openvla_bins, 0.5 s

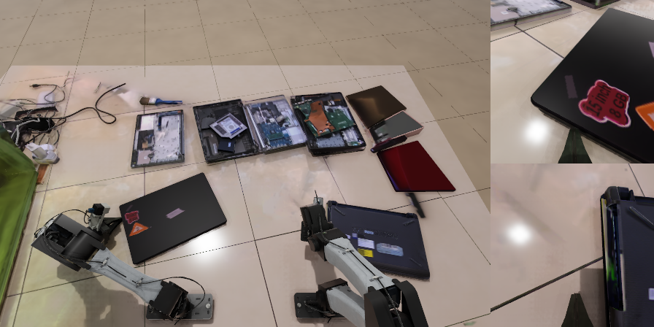R 255 231 933, 24 6 97, 97 4 -24, 0. L -478 216 987, 58 -29 76, 79 42 -44, 0. Camera 948, 0 -57 -82

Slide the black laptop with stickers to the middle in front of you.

128 128 128 128 128 128 0 150 123 132 124 144 129 0
